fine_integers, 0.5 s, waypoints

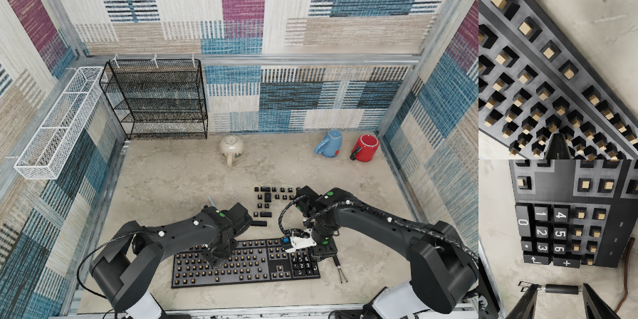R 185 -172 69, -12 -2 -99, 99 6 -12, 45. L 182 120 29, -3 1 -100, 74 -68 -3, 0. Camera -117 55 899, 63 0 -78, -2 -100 -2
18461,-17200,6902,-21013,-22342,1470,4486,18221,11991,2940,-28538,-12546,285,0

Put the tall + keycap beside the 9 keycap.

18923,-16945,3491,-21377,-22270,850,4560,18587,11557,1362,-28772,-12545,124,0
